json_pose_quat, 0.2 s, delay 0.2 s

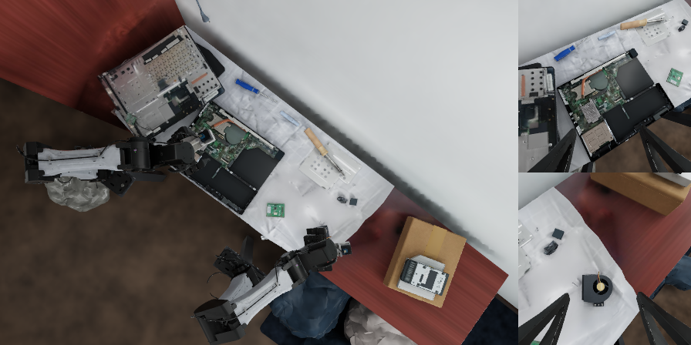R 256 -472 93, 40 -41 -82, -70 -71 1, 93. L 272 45 192, 48 -26 -84, -47 -88 0, 86. Camera 282 -170 1265, 3 2 -100, 59 -81 0
{"right": {"position": [0.256, -0.472, 0.093], "rotation": [0.117, 0.883, -0.362, 0.274], "gripper": 0.093}, "left": {"position": [0.272, 0.045, 0.192], "rotation": [0.071, 0.930, -0.230, 0.278], "gripper": 0.086}}

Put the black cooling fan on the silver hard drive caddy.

{"right": {"position": [0.255, -0.454, 0.058], "rotation": [0.113, 0.887, -0.354, 0.276], "gripper": 0.094}, "left": {"position": [0.266, 0.158, 0.228], "rotation": [0.041, 0.956, -0.151, 0.247]}}
